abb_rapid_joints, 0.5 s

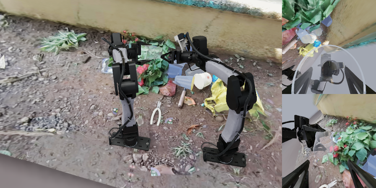R joints 29 100 80 -6 -41 15, 379 108 263, 27 91 -32, 76 -41 -51, 91. L joints 21 95 74 -33 76 -72, 395 204 258, 49 -85 -20, 56 12 82, 76. Camera -579 71 1094, 63 11 -77, 18 -98 0
T_ROB_R: MoveAbsJ [29.4,99.7,79.8,-6.1,-40.8,15.0], vmax, fine, tool0;
T_ROB_R: g_MoveTo 91.3;
T_ROB_L: MoveAbsJ [20.8,94.6,74.3,-32.5,75.7,-71.7], vmax, fine, tool0;
T_ROB_L: g_MoveTo 75.9;

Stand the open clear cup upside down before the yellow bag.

T_ROB_R: MoveAbsJ [29.1,100.8,82.0,-3.8,-44.4,14.9], vmax, fine, tool0;
T_ROB_R: g_MoveTo 91.8;
T_ROB_L: g_MoveTo 73.8;
